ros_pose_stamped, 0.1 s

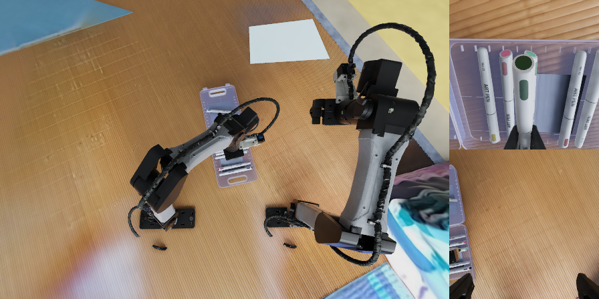R 279 -277 300, 47 -1 -88, 0 -100 1, 93. L 244 -11 56, 6 -6 -100, -98 -21 -5, 11. Camera -14 19 878, 30 0 -95, -1 -100 0
right_pose: {position: {x: 0.2786, y: -0.2767, z: 0.2996}, orientation: {x: 0.970, y: 0.003, z: 0.243, w: 0.005}}
right_gripper: {position: 0.0932}
left_pose: {position: {x: 0.2445, y: -0.0111, z: 0.0558}, orientation: {x: 0.778, y: -0.627, z: 0.042, w: 0.004}}
left_gripper: {position: 0.0113}

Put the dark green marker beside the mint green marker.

right_pose: {position: {x: 0.2786, y: -0.2767, z: 0.2996}, orientation: {x: 0.970, y: 0.003, z: 0.243, w: 0.004}}
left_pose: {position: {x: 0.2301, y: -0.0151, z: 0.0553}, orientation: {x: 0.778, y: -0.625, z: 0.054, w: 0.008}}
left_gripper: {position: 0.0035}
